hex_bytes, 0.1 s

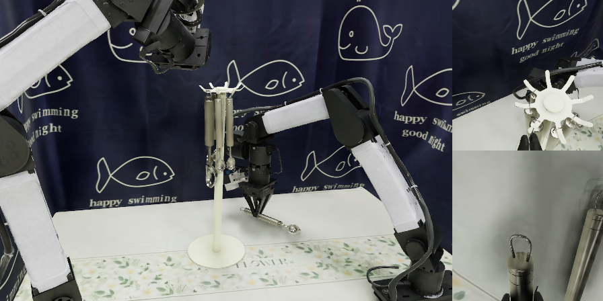R 89 494 891, -2 100 -6, 59 6 80, 15. L -58 76 727, 26 41 87, 96 1 -29, 0. Camera 550, 0 33 94, 100 -1 0

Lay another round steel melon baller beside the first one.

8057FD8487F07CF815FFF800800800800800800FFF
